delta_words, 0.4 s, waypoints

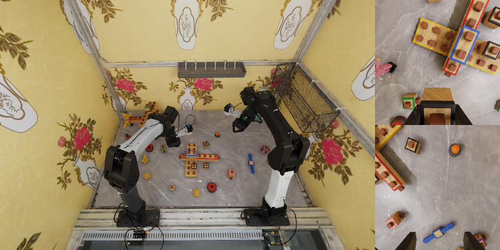R 260 656 533, -19 97 14, 65 2 76, 47. L -70 713 477, 27 95 16, 32 7 -94, 31. Camera 882, -1 76 65, 100 2 0

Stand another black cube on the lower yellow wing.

R left 2 up 2 near 5 tipnear 1 cw 1 tipleft 1 close 1 L right 56 up 6 away 31 tipnear 4 cw 12 tipleft 2 close 31
